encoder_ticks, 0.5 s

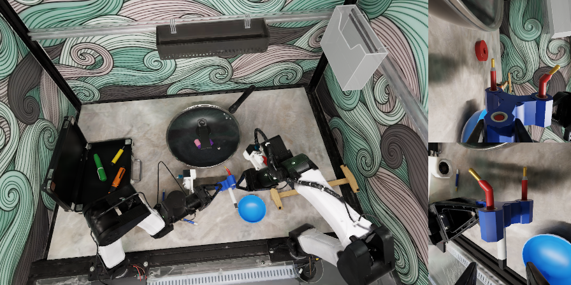R joints 21 66 50 -54 -31 17, 194 -139 161, 11 59 -80, 19 -80 -56, 45. L joints -57 107 22 75 4 -81, 216 -51 98, 48 -86 -18, -4 -23 97, 26. Camera -116 -31 968, 52 -2 -86, -9 -100 -3
2286,2794,2622,1433,1693,2246,45,1399,3270,2298,2903,2091,1132,26

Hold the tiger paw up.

2313,2788,2618,1526,1729,2298,45,1399,3270,2298,2908,2091,1132,0
